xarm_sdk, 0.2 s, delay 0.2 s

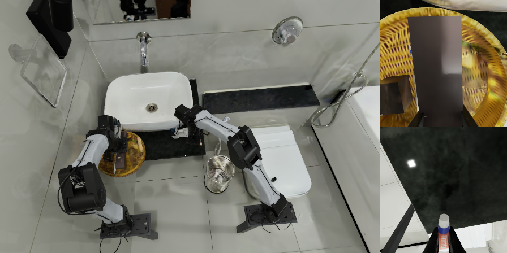R 354 -12 53, 0 0 -100, 97 -23 0, 13. L 333 340 84, 25 0 -97, 0 -100 0, 37. Camera -116 21 986, 52 -2 -86, -7 -100 -2
right.set_servo_cartesian([353.6, -12.5, 53.0, -179.9, -0.1, 76.6])
right.set_gripper_position(117)
left.set_servo_cartesian([332.6, 339.8, 84.0, 179.8, -14.3, -0.2])
left.set_gripper_position(329)

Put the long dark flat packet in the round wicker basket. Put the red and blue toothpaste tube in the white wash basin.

right.set_servo_cartesian([349.2, -6.8, 14.7, -179.7, 0.9, 80.8])
right.set_gripper_position(74)
left.set_servo_cartesian([332.5, 339.9, 83.9, 179.8, -14.3, -0.2])
left.set_gripper_position(288)
